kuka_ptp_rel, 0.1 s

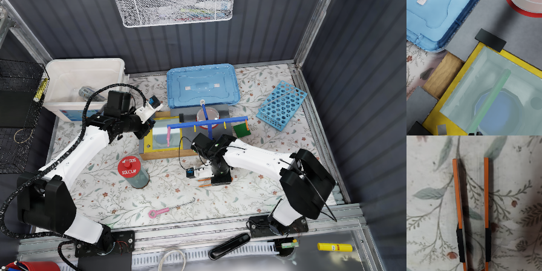R joints 47 90 57 -57 0 -43, 182 -115 58, 0 1 -100, 100 0 0, 50. L joints -20 94 71 -31 18 33, 385 111 155, 43 -48 -77, -82 -55 -12, 0. Camera -91 -49 923, 46 -3 -89, -10 -99 -2

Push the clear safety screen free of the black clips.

R: PTP_REL {A1 0.08, A2 -0.01, A3 -0.02, A4 -0.18, A5 -0.06, A6 0.08}
R: GRIP(50.4)
L: PTP_REL {A1 0.95, A2 4.61, A3 6.44, A4 -5.74, A5 1.11, A6 4.44}
